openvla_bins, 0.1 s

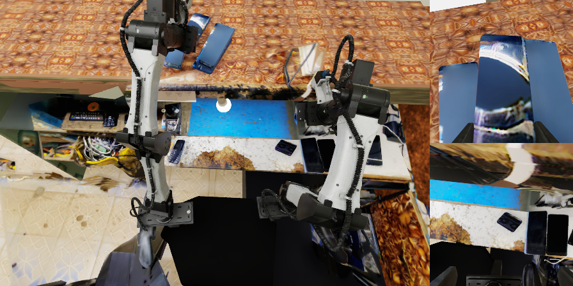R 296 -82 675, -3 -1 100, 100 -7 3, 94. L -84 -331 687, 27 -41 87, 94 28 -16, 57. Camera 875, -1 -47 -88

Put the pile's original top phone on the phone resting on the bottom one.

128 128 128 128 128 128 255 135 129 128 130 129 130 43
